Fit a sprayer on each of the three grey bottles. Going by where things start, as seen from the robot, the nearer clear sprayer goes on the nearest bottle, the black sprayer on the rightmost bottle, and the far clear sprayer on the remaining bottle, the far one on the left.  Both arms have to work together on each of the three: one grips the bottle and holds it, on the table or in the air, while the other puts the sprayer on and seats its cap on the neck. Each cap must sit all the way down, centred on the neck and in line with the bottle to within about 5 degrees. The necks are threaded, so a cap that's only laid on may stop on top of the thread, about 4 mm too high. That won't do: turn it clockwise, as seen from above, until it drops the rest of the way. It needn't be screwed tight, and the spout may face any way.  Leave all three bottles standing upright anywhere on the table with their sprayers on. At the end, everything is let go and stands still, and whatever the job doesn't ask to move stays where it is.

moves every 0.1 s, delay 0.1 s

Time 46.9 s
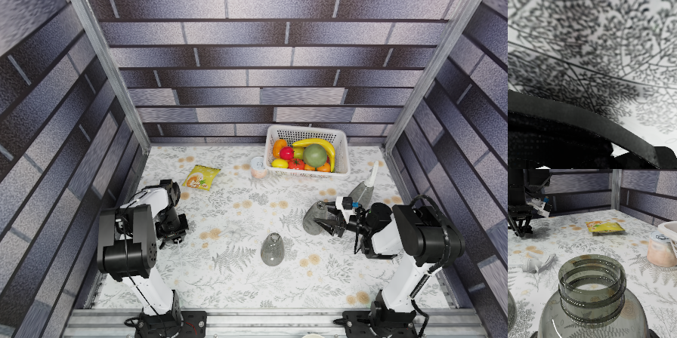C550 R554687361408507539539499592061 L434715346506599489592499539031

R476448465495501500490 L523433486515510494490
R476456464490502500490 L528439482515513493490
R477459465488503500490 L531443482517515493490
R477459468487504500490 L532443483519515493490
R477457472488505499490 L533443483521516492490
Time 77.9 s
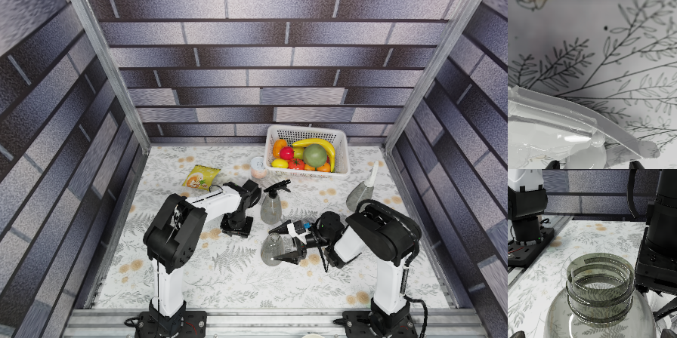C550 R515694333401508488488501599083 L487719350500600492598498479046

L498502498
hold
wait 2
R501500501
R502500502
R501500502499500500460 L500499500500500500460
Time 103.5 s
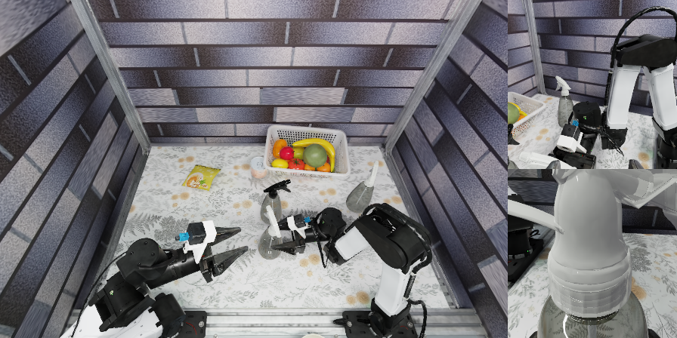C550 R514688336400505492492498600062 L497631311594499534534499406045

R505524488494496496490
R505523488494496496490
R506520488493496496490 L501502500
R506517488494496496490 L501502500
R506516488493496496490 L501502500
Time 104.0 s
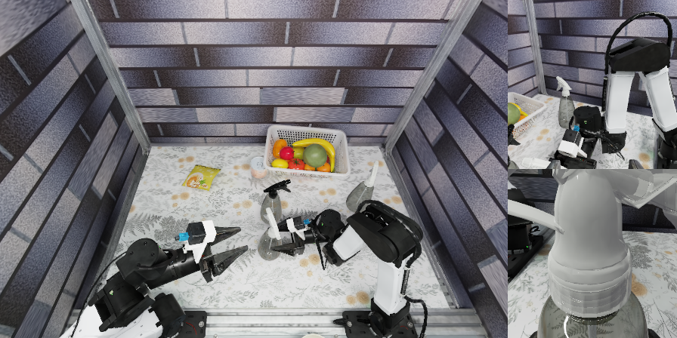C550 R514690337400504492492496600062 L496631311594499535535499406045

R505517488492496495490 L501502500
R505517487492496495490 L500502500
R505517488492496495490 L500502501
R505515490493497496490 L500503501
R503510494495498497490 L500502501
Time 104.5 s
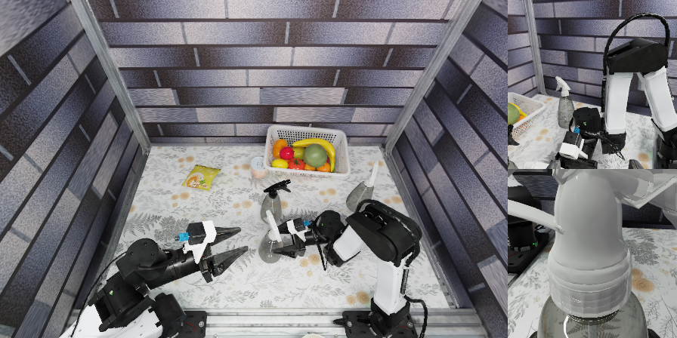C550 R515693334401507489489501599062 L497631311594499534534499406045

R502505497497500498490 L501502500
L501502500
hold
hold
hold
hold
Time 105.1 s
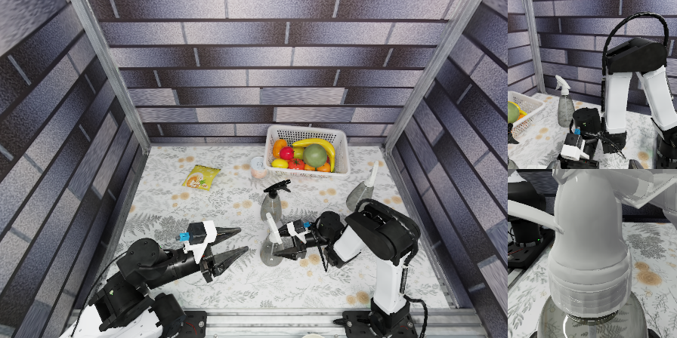C550 R515694333401507488488501599062 L497631311594500534534499406045

hold
hold
hold
hold
R500501500499500500523
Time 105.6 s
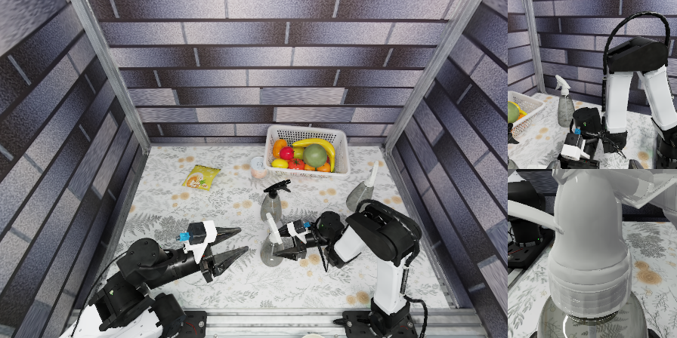C550 R515694333401508488488502599062 L497631311594500534534499406045

R500501500499500500523
R500501500499500500520
R498496502
R498495503504500502500
R498495503504500502500
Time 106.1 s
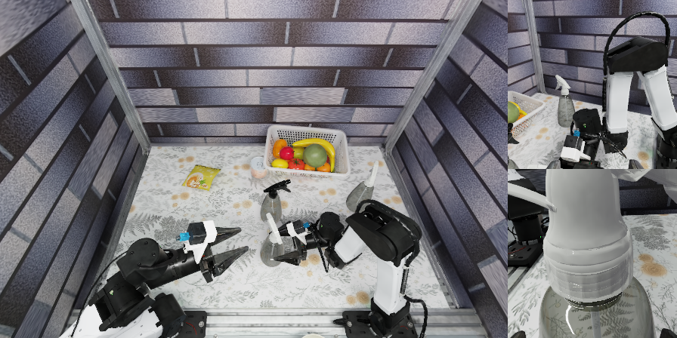C550 R516696333401509488489507599083 L497631311594500534534499406045

R512494504505504502500
R524493505505508501500
R531493504505510500500
R521490501506507501500
R516491500507505501500
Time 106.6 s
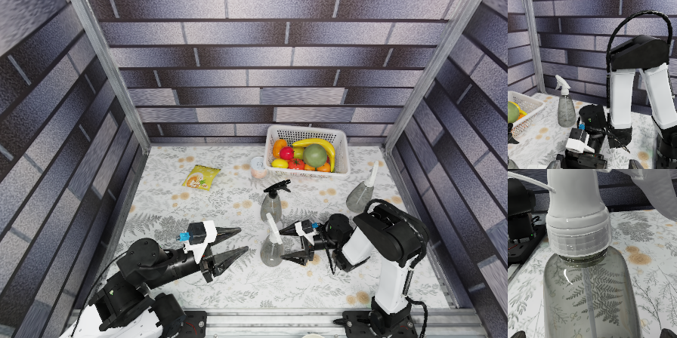C550 R523695335400510498498506600083 L497631311594500534534499406045

R516495500505505500500
R517495500505505500500
R515493500506505500500
R511495499504503500500
R510496498503502500500
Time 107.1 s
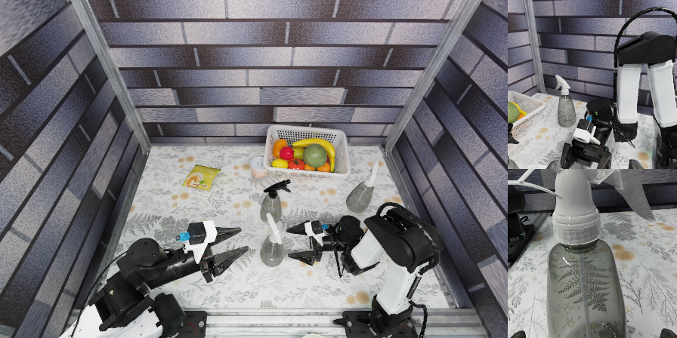C550 R529694335401510505505504600083 L497631311594500534534499406045

R510497499503502500500
R510497497503502500500
R510497496503502500500
R507497496503500500500
R504496496504499500500
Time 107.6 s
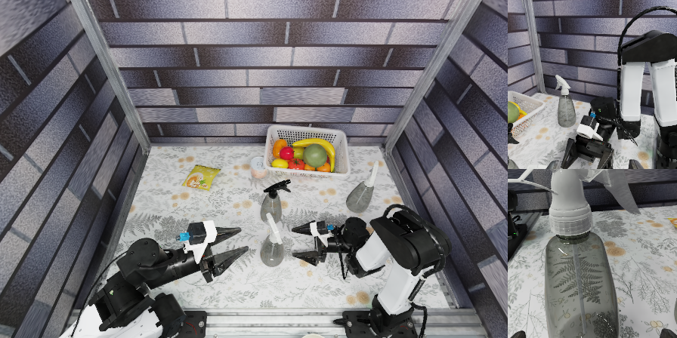C550 R533694336401511510510504599083 L497631311594500534534499406045

R501496496504498500500
R500497496503498500500
R501497496
R500497496
R500497496
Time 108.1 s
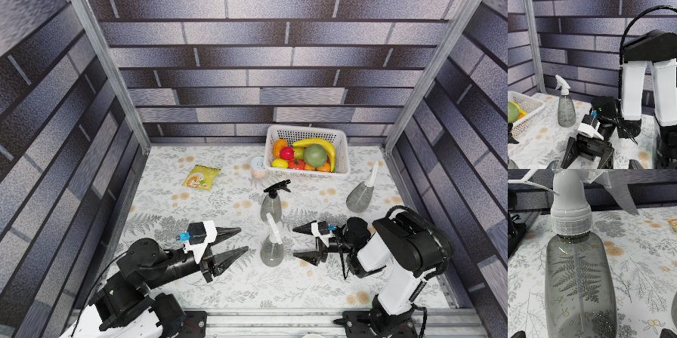C550 R533694336401511509510502599083 L497631311594500534534499406045

R500499497
R501501498
hold
hold
hold
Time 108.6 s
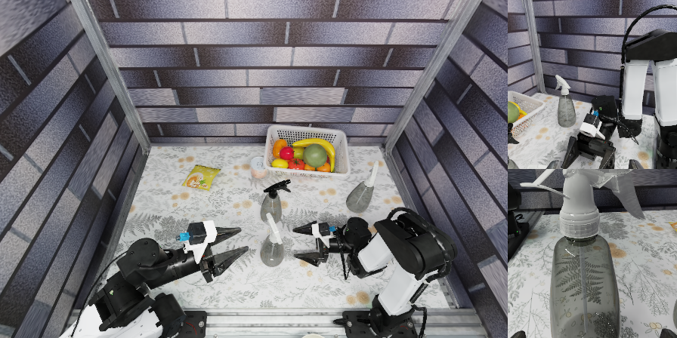C550 R533693335401510508508501600083 L497631311594500534534499406045

hold
hold
hold
hold
hold
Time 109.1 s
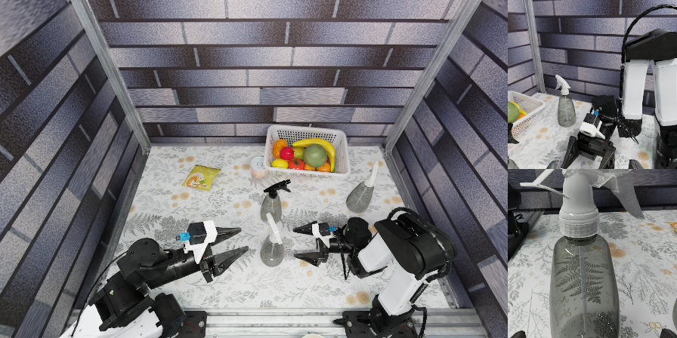C550 R533693335401510508509501600083 L497632311594500534534499406045

hold
hold
hold
hold
hold
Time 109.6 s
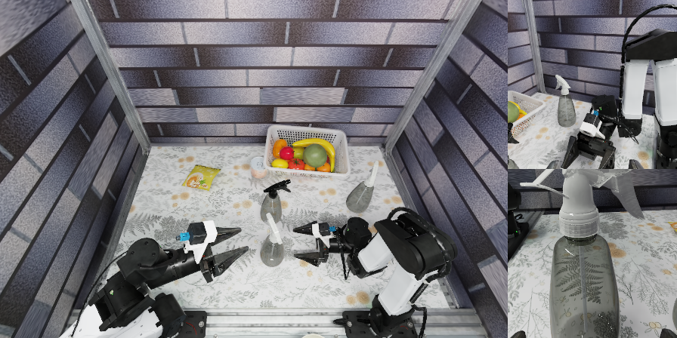C550 R533693335401510508509501600083 L497632311594500534534499406045

hold
hold
hold
hold
hold
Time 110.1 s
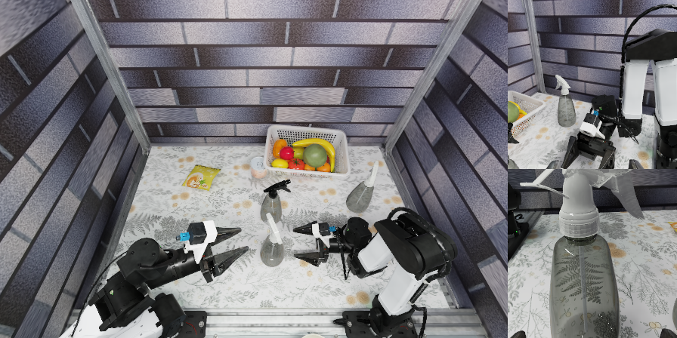C550 R533693335401510508509501600083 L497632311594500534534499406045

done
